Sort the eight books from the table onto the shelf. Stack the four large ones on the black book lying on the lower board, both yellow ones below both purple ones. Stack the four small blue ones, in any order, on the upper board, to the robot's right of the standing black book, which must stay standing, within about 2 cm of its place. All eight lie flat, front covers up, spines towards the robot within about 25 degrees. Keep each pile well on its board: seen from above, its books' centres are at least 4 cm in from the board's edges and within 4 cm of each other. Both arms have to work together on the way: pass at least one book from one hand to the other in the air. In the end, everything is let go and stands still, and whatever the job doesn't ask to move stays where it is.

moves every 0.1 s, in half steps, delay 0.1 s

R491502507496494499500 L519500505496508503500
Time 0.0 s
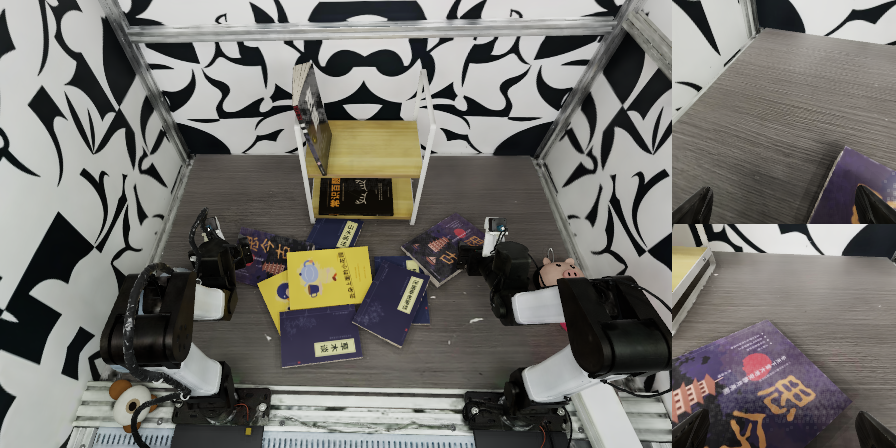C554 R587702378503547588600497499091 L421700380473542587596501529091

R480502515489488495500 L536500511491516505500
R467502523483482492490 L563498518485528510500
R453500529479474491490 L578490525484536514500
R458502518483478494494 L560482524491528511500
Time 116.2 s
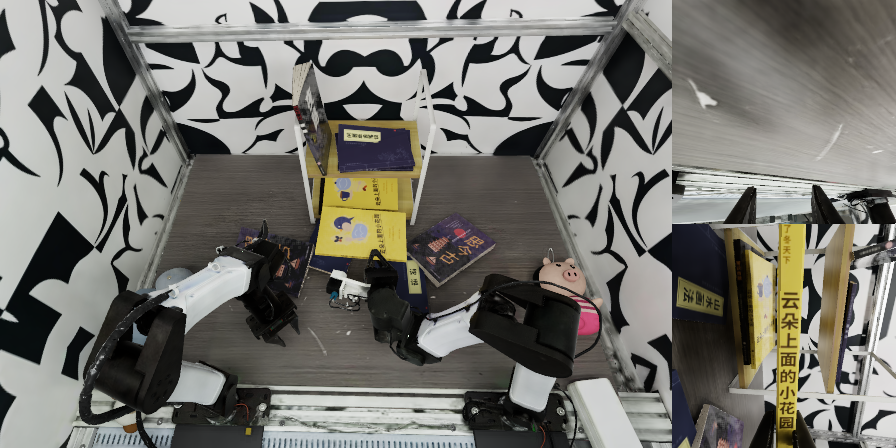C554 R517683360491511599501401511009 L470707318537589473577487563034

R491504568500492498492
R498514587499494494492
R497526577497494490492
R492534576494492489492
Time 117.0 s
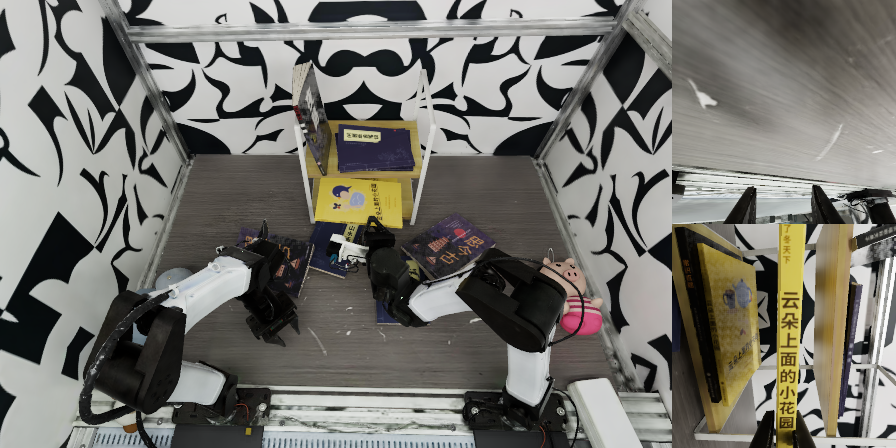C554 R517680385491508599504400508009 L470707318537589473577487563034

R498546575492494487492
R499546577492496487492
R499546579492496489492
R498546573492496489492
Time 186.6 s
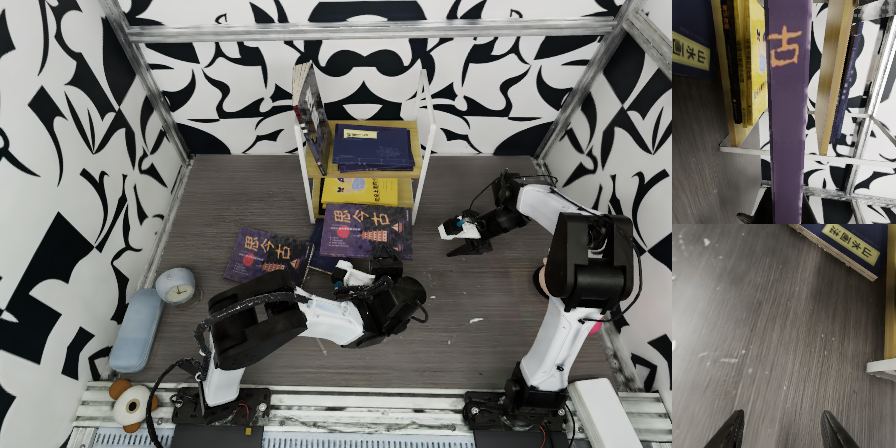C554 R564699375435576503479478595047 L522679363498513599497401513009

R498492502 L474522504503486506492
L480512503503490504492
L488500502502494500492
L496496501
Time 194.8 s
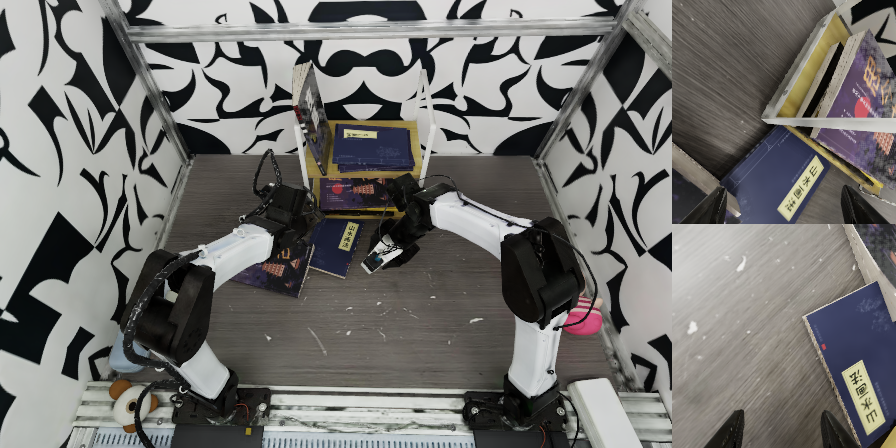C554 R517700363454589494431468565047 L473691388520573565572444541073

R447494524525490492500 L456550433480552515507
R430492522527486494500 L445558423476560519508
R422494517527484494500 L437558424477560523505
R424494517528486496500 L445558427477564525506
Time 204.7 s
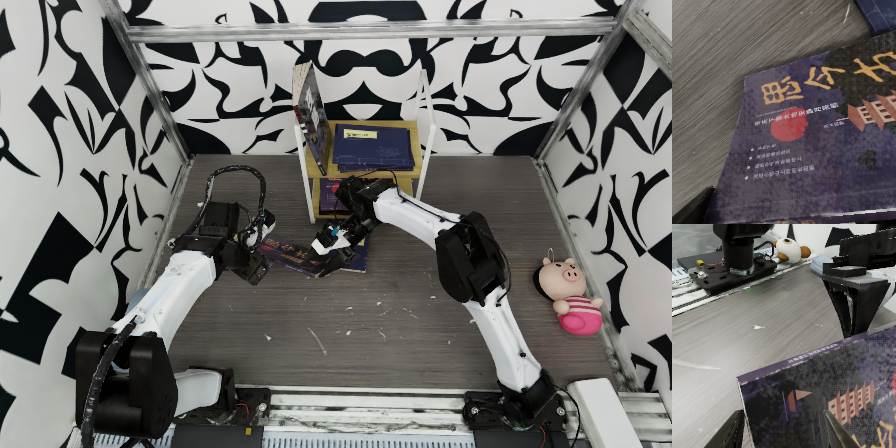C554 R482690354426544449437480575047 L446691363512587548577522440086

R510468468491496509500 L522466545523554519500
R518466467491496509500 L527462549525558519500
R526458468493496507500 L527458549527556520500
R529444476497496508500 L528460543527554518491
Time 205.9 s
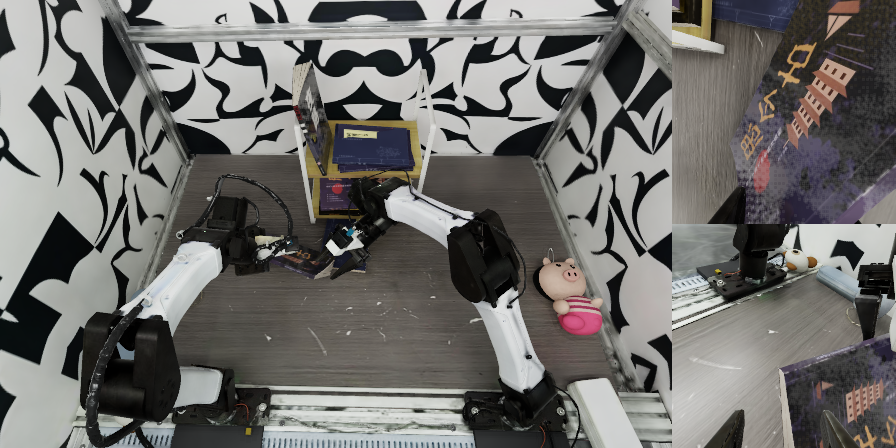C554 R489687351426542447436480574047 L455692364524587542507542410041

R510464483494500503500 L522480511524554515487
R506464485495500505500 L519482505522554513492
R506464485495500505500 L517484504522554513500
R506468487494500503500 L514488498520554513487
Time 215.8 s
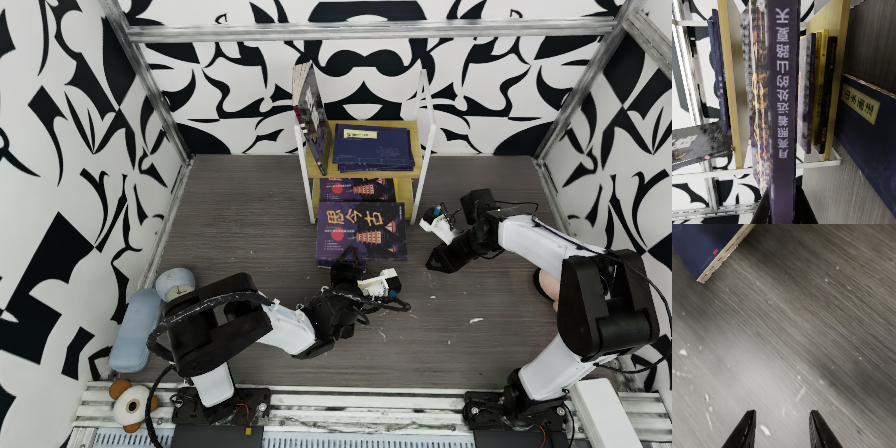C554 R555702363456589513572527564032 L506682363516513598501599487009

L510500583502506502492
L508498572502506502492
L508500572502506502492
L510498573502506502492
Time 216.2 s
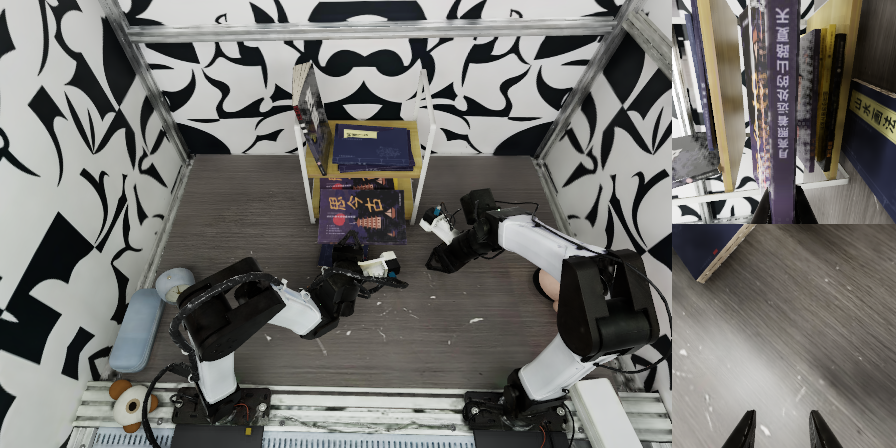C554 R555702363456589513572527564032 L506684375516514598501599486009

L510498569
L504502574
L505508578
L504510570501504506492
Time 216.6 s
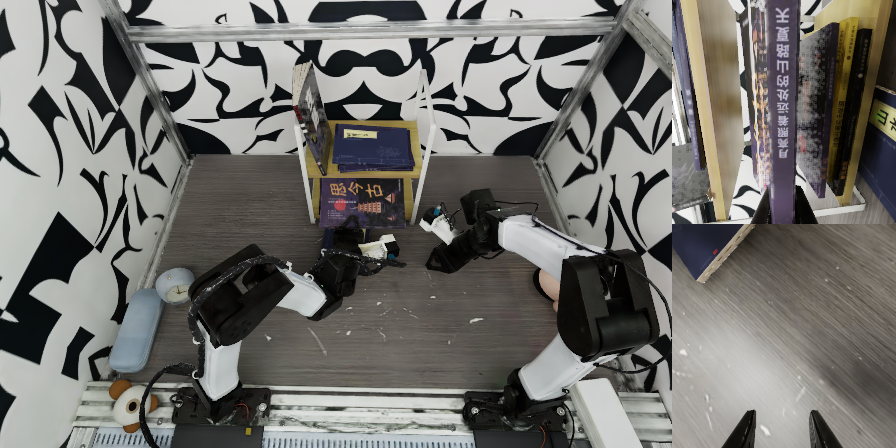C554 R555702363456589513572527564032 L507684388516513598502599487009

L504508574501502506492
L504506576501502506492
L506504570
L500506575
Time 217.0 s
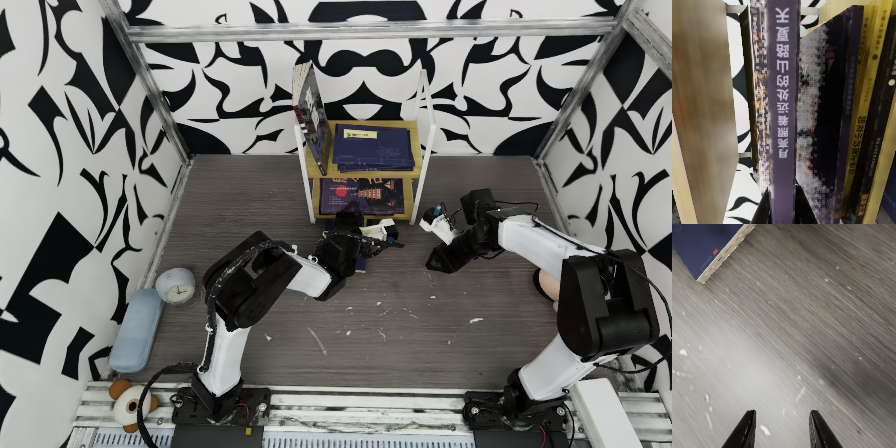C554 R555702363456589513572527564032 L508685400516513598502599487009

L498508573503502504492
L499508567
L497520549502500502492
L498530531
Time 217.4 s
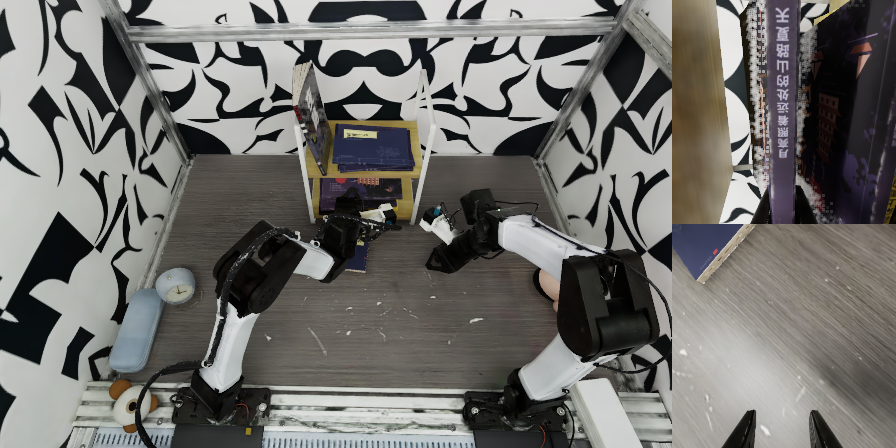C554 R555702363456589513572527564032 L507687411515512598502599487009

L500530518
L499522510502502502492
L495508509502500502492
L495506507492500503516
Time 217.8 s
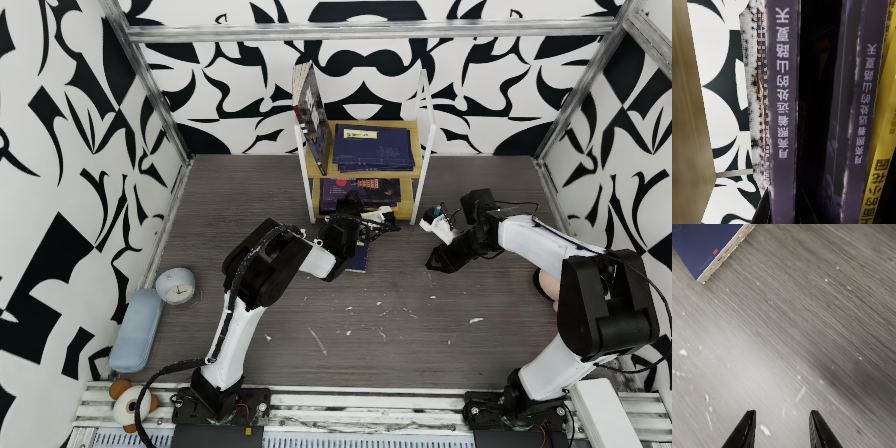C554 R555702363456589513572527564032 L508692412515515598500599485009

L495510507482500504516
L495498511476500503519
L492480513476500499507
L489482508480500501500
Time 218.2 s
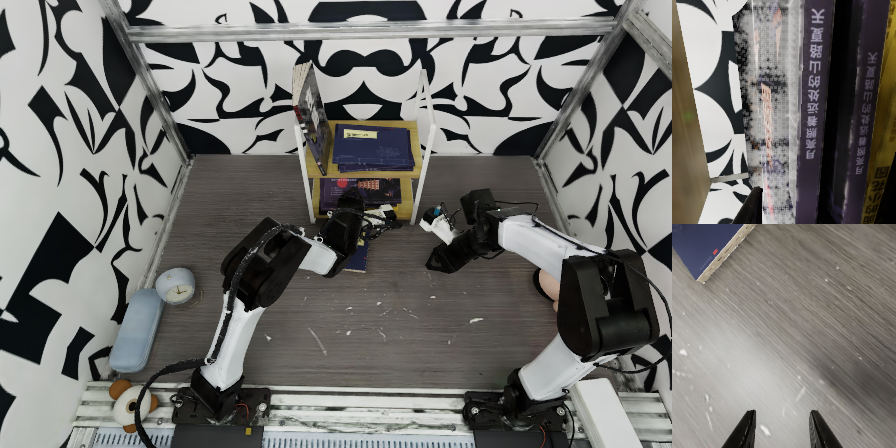C554 R555702363456589513572527564032 L509692413515522596499598478029

L488488504486500500500
L490494499492500501500
L492496499494500501500
L492490499
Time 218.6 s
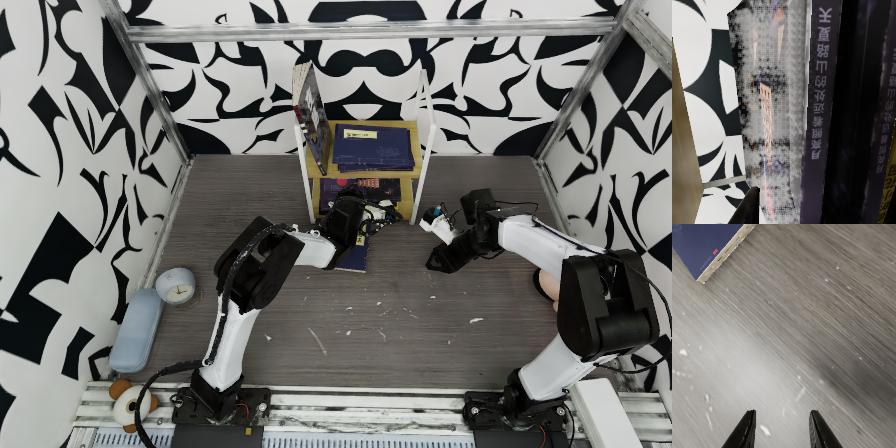C554 R555702363456589513572527564032 L508692414516527595500596473029

L492486501
L492484501
L494484503
L496490501
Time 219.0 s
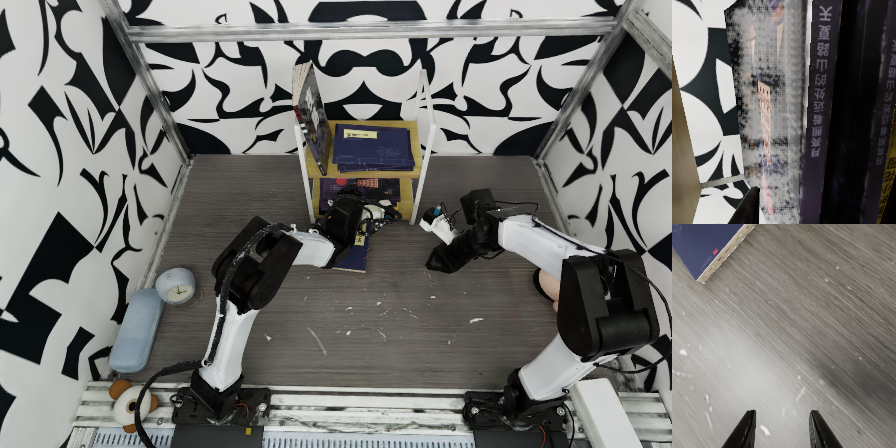C554 R555702363456589513572527564032 L507691414515528595500596472029

hold
hold
hold
L500506500486500502500
L500508502472500502500
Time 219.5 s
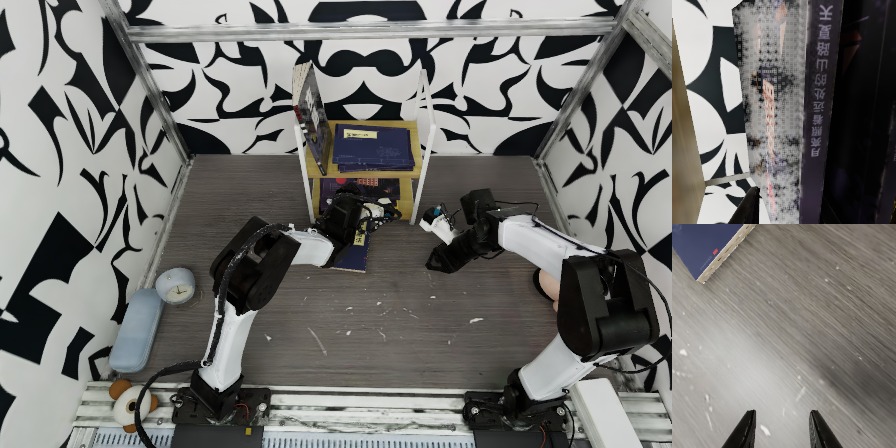C554 R555702363456589513572527564032 L507691414515529595500596471029

L500506498464500501500
L501506490464500501500
L499516462470500502500
L498528442474500504500
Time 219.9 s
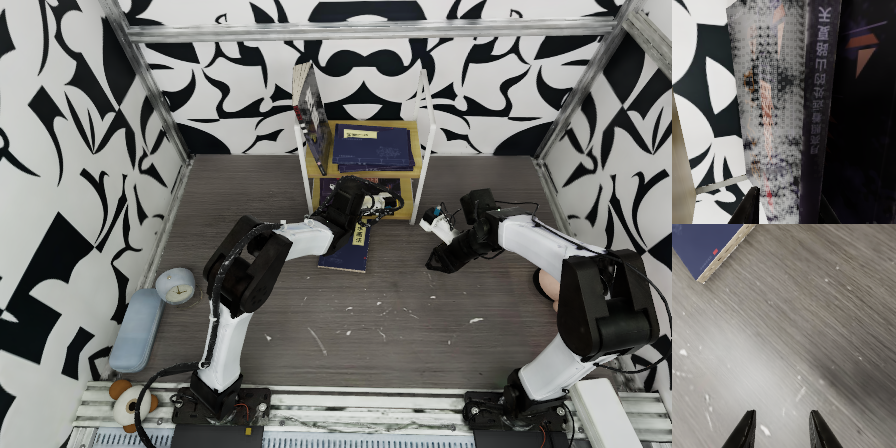C554 R555702363456589513572527564032 L507688414515541590500591459029

R492504501500504498500 L497530420486500504500
R484508502499510494500 L497530406494500503500
R478510505499516492500 L500516399
R475512508501518490500 L501494407
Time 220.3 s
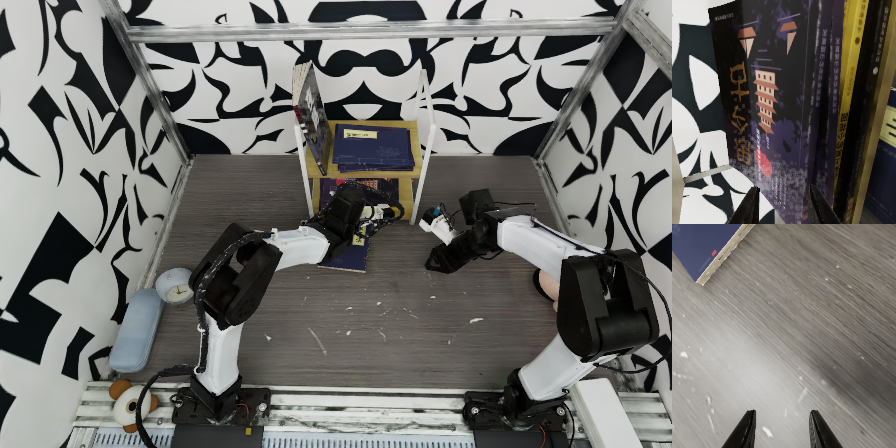C554 R553702362457589513574527561032 L507690400516547587498588453029

R482510513501518490500 L497486432
R480512515503524490500 L488498459497494492500
R472512518502530488500 L481522478488492488500
R462514517504534487500 L471546482477490479500
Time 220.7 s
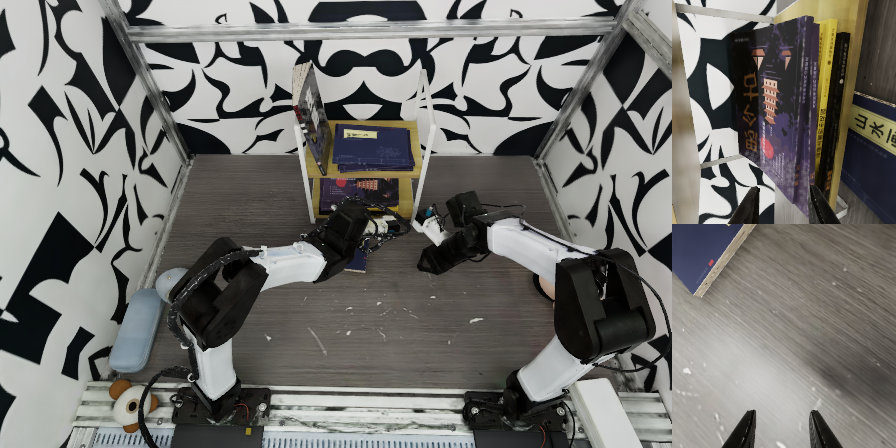C554 R549704363461591516580525554032 L508684392518543588504589455029

R460514520505536489500 L467560478468490470500
R465514521507540491500 L466562472463490465500
R467514521507542493500 L470560470461488463500
R464514519509542495500 L473560465458488461500
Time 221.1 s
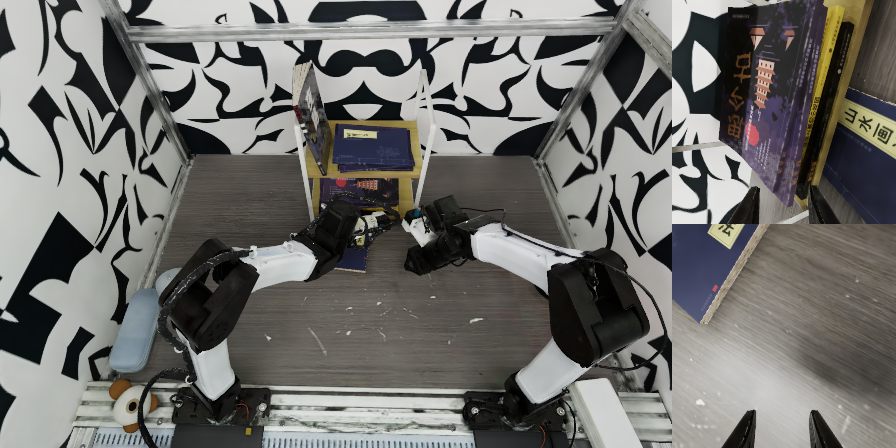C554 R540704363467592523589521541032 L502687391522551583525580445029

R460512520510542497500 L474562461456488462500
R460510520512542498500 L474564457456488462500
R460510520512542500500 L474562455454486462500
R462510517512542502500 L475562453454486462500
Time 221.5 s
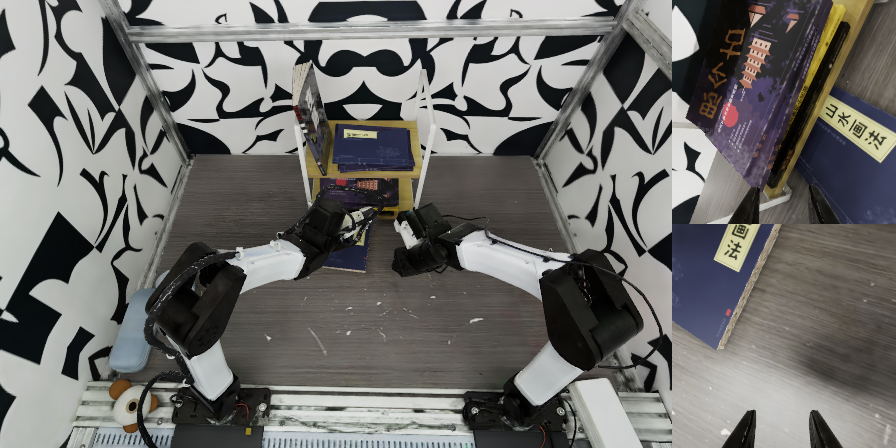C554 R534704363470590530593522529032 L498690389527557577542565437029

R462508517513542504500 L477558453453484464500
R460504518515542506500 L477558449453484464500
R460502518515542508500 L478558446451482464500
R460502516516540510500 L476558445451482466500
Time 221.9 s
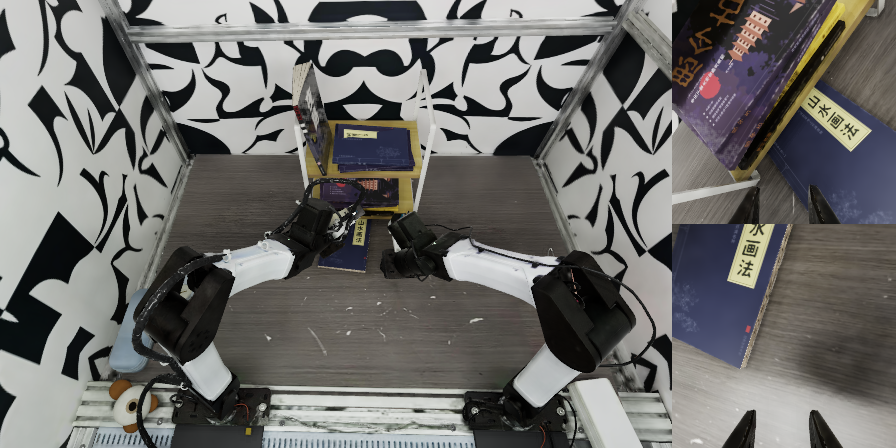C554 R526704362472588538596524515032 L495692385533564569559543432029

R462502515516540510500 L478556444451482466500
R462500517516540512500 L478554442451482466500
R460500518516540514500 L480552440449480467500
R461500526516538516500 L481550438449480469500
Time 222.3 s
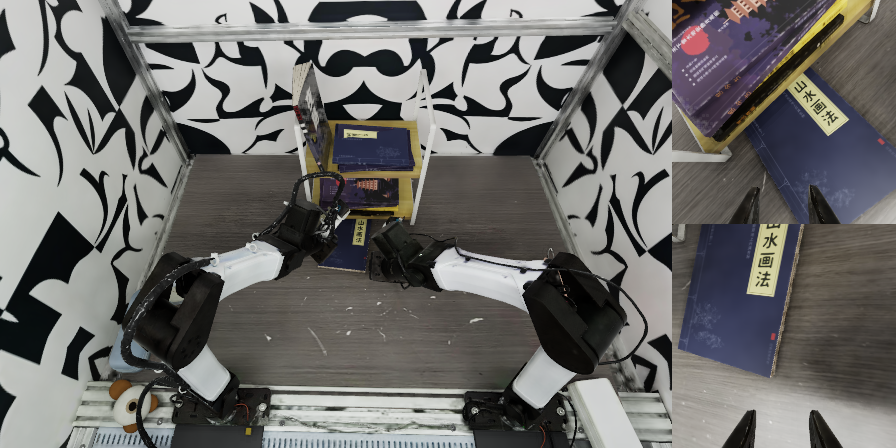C554 R520704361472585546595530501032 L491695380539569561572518433029

R460500532517536518500 L483548438449480469500
R468504545514532516500 L483548436447480469500
R471504554514528514500 L483548438448478471500
R479504568516522510500 L484546440448478471500
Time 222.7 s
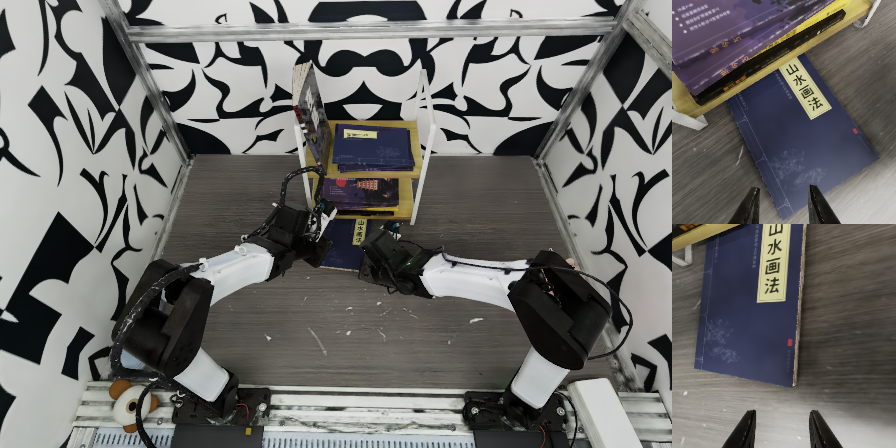C554 R515706362473582550593537490032 L489696375545572553581492441029

R485502579515516508500 L486546439446478471500
R489494568515512506500 L485548454446478471500
R495490553515510504500 L487550465446478471500
R491488534512506502500 L494552485457486482500
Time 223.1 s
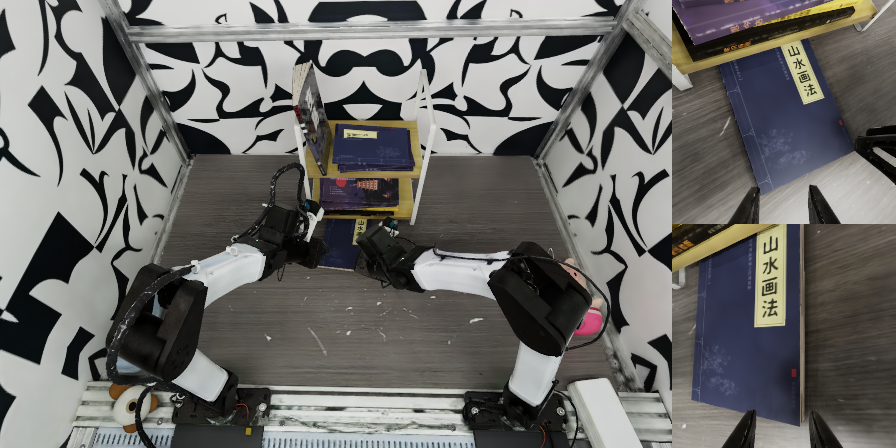C554 R515708369474580553591539486032 L486697372551573545584469455029

R490488528512504500500 L499556496466494491500
R489490526510504501500 L505552503475500497500
R491490525510504501500 L503544506484502498500
R493492521510504501500 L501538504486502500500
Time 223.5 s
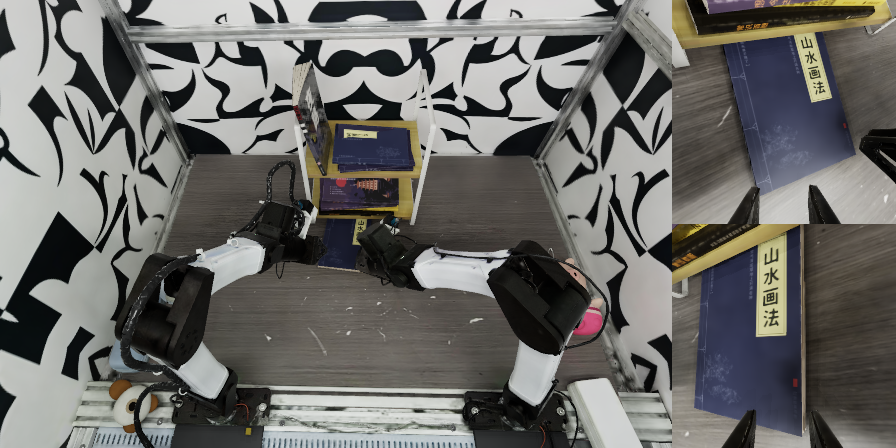C554 R514707371473579555590541486032 L486701374553575540584461462029

R498494514508502499500 L501538504488502502500
R499498508 L503536506490502501500
L503536508490504501500
L501536506490504501500
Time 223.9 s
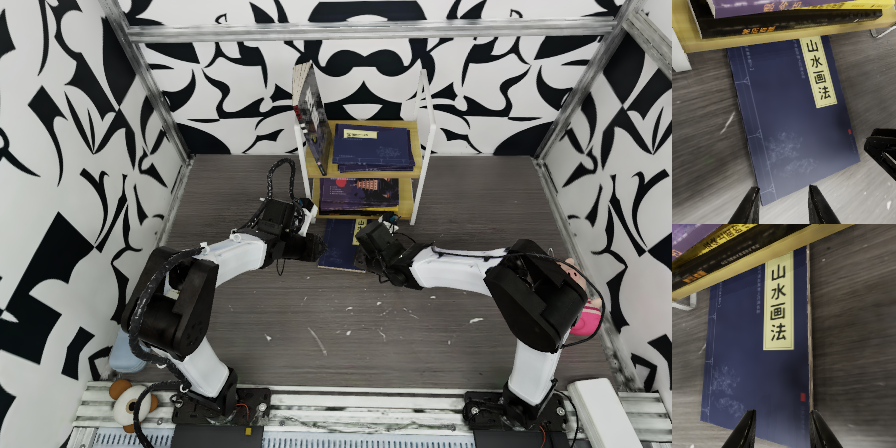C554 R514707373474577558590541486032 L486702376553575539584460463029

L501532504492504501500
L501532496492504503500
L503530494492504503500
L503530494492504503500
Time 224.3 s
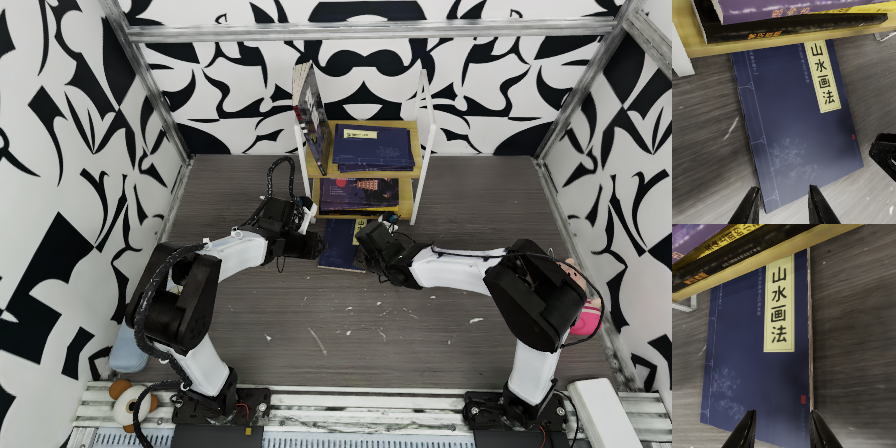C554 R514707373474577558590541486032 L486703377553575539584459464029

L503530494492504503500
L503530494492504503500
L501526492492504503500
L501514494
L501504496
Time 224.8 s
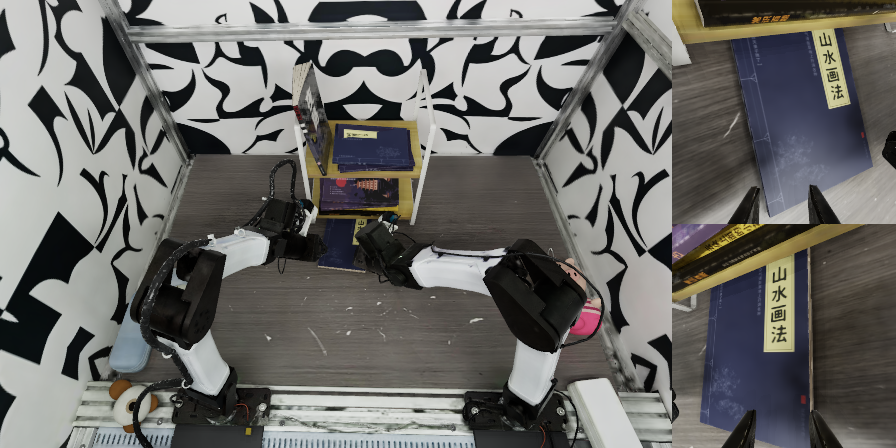C554 R514707373474577558590541486032 L486706376553577536584459465029

L501502496
L501504494
L499506494
L499506494
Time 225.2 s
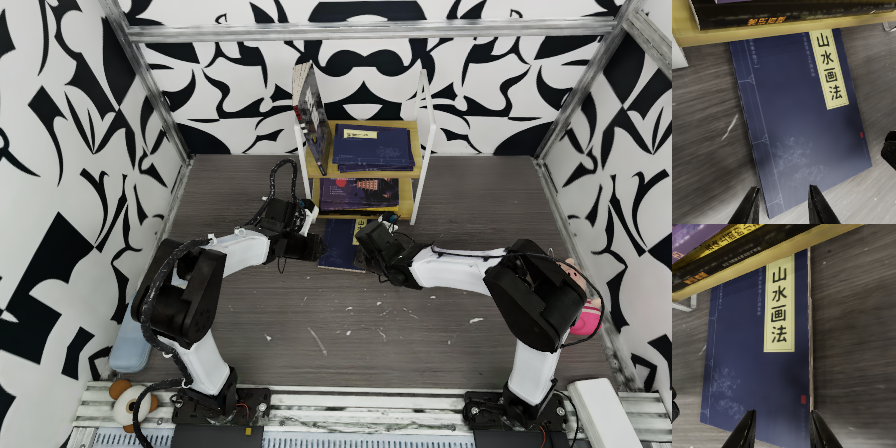C554 R514707373474577558590541487032 L486706377553577536584459464030

L499504496
L499502496
hold
hold
